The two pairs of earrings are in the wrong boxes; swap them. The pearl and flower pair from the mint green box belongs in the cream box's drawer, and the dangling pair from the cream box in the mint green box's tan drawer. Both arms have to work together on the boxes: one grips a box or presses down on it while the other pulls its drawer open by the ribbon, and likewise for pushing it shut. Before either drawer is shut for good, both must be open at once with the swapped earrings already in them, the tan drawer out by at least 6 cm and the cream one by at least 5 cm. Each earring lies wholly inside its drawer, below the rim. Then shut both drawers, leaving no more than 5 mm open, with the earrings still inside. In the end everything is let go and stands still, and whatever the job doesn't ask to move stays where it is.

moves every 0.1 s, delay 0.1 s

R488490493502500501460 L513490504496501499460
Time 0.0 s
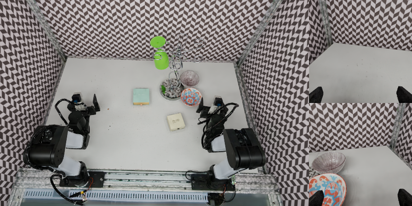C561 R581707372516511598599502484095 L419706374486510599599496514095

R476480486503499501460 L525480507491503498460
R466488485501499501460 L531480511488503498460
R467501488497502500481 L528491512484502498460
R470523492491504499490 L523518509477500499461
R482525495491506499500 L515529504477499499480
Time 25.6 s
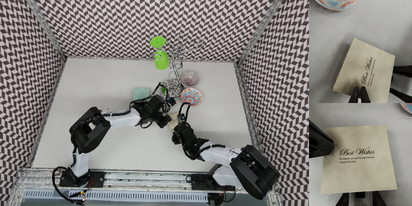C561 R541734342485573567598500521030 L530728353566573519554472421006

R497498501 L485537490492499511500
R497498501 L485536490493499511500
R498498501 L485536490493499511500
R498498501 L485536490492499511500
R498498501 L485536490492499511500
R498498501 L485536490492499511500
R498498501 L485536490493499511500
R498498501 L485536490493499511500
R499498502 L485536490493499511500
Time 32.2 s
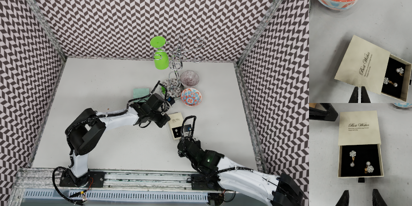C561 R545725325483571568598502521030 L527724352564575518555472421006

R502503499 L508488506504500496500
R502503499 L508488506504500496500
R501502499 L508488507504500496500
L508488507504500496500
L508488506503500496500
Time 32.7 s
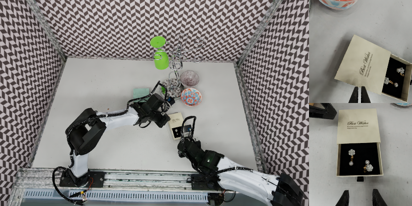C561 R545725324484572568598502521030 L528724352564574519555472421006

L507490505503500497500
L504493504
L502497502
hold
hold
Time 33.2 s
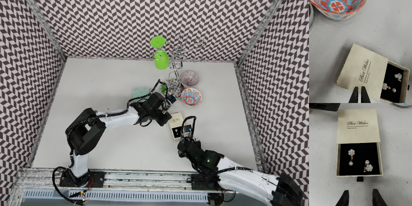C561 R545725324484572568598502521030 L529722354566572521554473421006

hold
R512492504502503502500 L503497496495494501519
R525485508503507504500 L506494493491488502519
R524486507503506504500 L505495492491489503510
R527490509502506501500 L504501488490488504500
R530499508498505497500 L500507486488487506500
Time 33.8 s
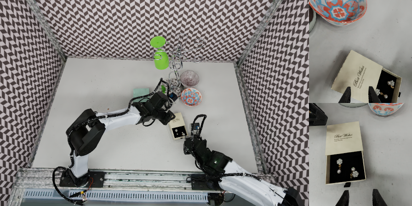C561 R552720327487567573599506512030 L533717353566572523561468427024

R538501512497507497500 L500509486487485506500
R524499507499503498500 L499509488489489505500
R520502507497500498500 L499511489489489506500
R521506509496500498500 L498513488488488507500
R532507514495505498500 L501512486487486507500
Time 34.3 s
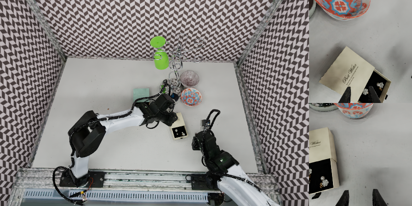C561 R566721331500569572600502498030 L535717351561576524570463439024

R519505512497501499500 L499511487490489506500
R515500515500499500500 L499512486489487506500
R519495520503500501500 L499513486487485507500
R522493521504502502500 L500512487488486507500
R521492520505502501500 L501512484486484508500
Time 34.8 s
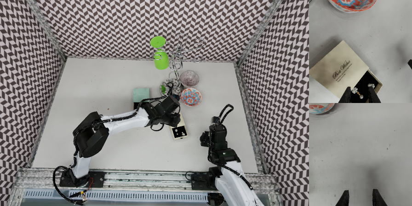C561 R582726334514575564598498482030 L539717347555580524580458457024

R518490521507500501500 L500514481484481509500
R510487519508498501500 L501515480482478509500
R504487516507497501500 L500517478481477510500
R496486514507495501500 L498518478481476510500
R495487512506495501500 L497519479481476511500
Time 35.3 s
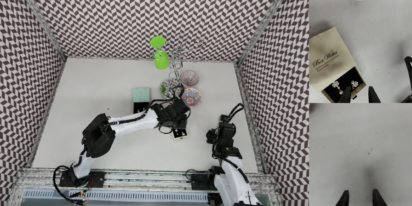C561 R587726336516575564598498478030 L544717342547586521588455484024

R495488511506496501500 L492518483485482510500
R496488511506496501500 L491518484486484510500
R497489510505497501500 L489517484487485510500
R498491507504498501500 L493516485488485510500
R500492505 L492515485490489509500
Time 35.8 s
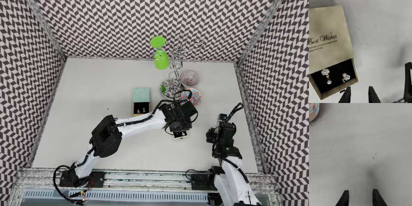C561 R586724338513573567598499482030 L547719339540590517590458508024

R501495503 L490517486490490509500
R501497501 L489518487490490510500
L491518487490489509500
L492519485489489509500
L490517485491492509500
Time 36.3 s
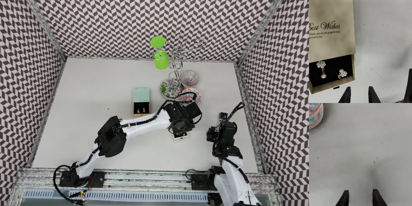C561 R586723339513572569598500482030 L548720337536592514590461522024

L489515487493495508500
L488513489495498507500
L489511490495499507500
L489511490496500507500
L489511490496500506500
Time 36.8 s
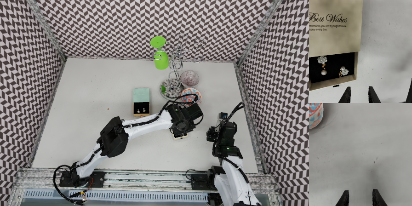C561 R586723339513572569598500482030 L548721336533594512589465529024

L491511491497501505500
L493509493497501504500
L494509495498501504500
L495507497499500503500
L497505498
